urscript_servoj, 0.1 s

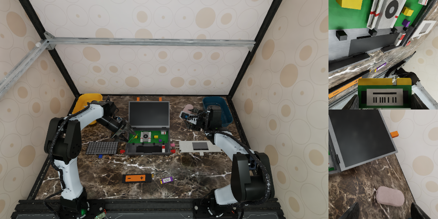R joints 3 83 48 5 -29 -64, 409 -201 182, 72 53 -45, 67 -36 65, 63. L joints -11 116 86 -69 50 -23, 317 110 117, -25 -74 -63, 37 -67 64, 59. Camera -129 -50 875, 65 -2 -76, -1 -100 2
servoj([0.0573, 1.4567, 0.8306, 0.0903, -0.5100, -1.1111]) # right
rq_move(83) # right
servoj([-0.1981, 2.0185, 1.4930, -1.2011, 0.8782, -0.3986]) # left
rq_move(93) # left

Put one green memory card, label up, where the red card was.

servoj([-0.0839, 1.6692, 1.1477, -0.3320, -0.3220, -0.7009]) # right
rq_move(65) # right
servoj([-0.2459, 2.0497, 1.5997, -1.2104, 0.6264, 0.1444]) # left
rq_move(109) # left
